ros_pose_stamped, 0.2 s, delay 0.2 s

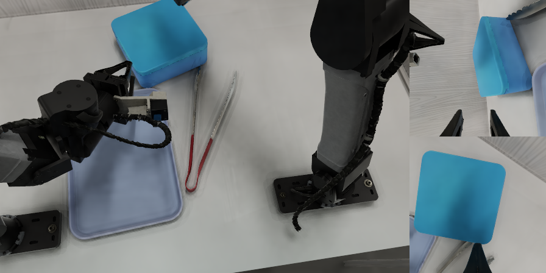R 390 -78 169, 29 17 -94, 53 -85 1, 0. L 263 49 120, 87 -41 -27, -25 9 -96, 33. Camera -100 -52 597, 40 -6 -92, -14 -99 0
right_pose: {position: {x: 0.3899, y: -0.0780, z: 0.1689}, orientation: {x: -0.947, y: -0.272, z: -0.166, w: 0.044}}
right_gripper: {position: 0.0000}
left_pose: {position: {x: 0.2626, y: 0.0488, z: 0.1205}, orientation: {x: -0.435, y: 0.666, z: -0.516, w: 0.317}}
left_gripper: {position: 0.0332}

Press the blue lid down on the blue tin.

right_pose: {position: {x: 0.4197, y: -0.0206, z: 0.1263}, orientation: {x: -0.934, y: -0.330, z: -0.130, w: 0.044}}
left_pose: {position: {x: 0.2482, y: 0.0579, z: 0.1309}, orientation: {x: -0.471, y: 0.739, z: -0.404, w: 0.264}}
left_gripper: {position: 0.0495}
